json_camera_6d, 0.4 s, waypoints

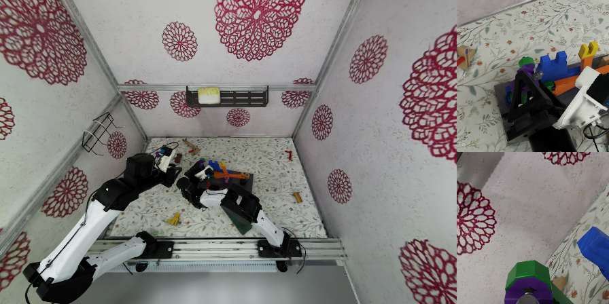R -158 70 864, 17 -75 64, 58 60 55, 26. L -220 70 666, 39 -19 90, 88 37 -30, 27. Camera 887, 0 -64 -77
{"right": {"position": [-0.158, 0.070, 0.864], "rotation": [0.795, -0.280, -0.539, 0.583, 0.601, 0.547], "gripper": 0.026}, "left": {"position": [-0.220, 0.070, 0.666], "rotation": [0.273, -0.909, -0.314, 0.878, 0.369, -0.304], "gripper": 0.027}}

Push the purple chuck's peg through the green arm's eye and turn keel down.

{"right": {"position": [-0.152, 0.069, 0.868], "rotation": [0.539, -0.481, -0.691, 0.825, 0.465, 0.320], "gripper": 0.000}, "left": {"position": [-0.220, 0.070, 0.666], "rotation": [0.273, -0.910, -0.313, 0.878, 0.369, -0.304], "gripper": 0.027}}
